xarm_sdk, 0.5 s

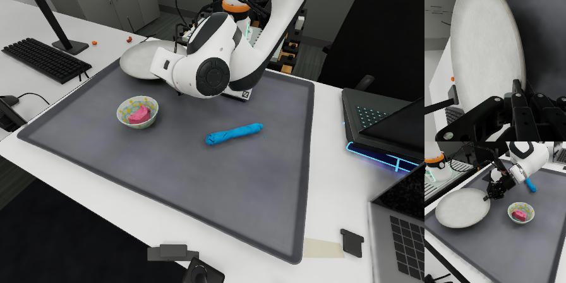R 481 -58 48, -48 -71 -51, 25 44 -86, 6. Camera 900 302 416, -51 -23 -83, -43 90 2
arm.set_servo_cartesian([481.2, -58.1, 47.6, -120.4, -1.9, 146.9])
arm.set_gripper_position(62)

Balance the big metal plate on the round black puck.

arm.set_servo_cartesian([484.1, -57.6, 38.2, -121.3, -1.4, 145.3])
arm.set_gripper_position(4)
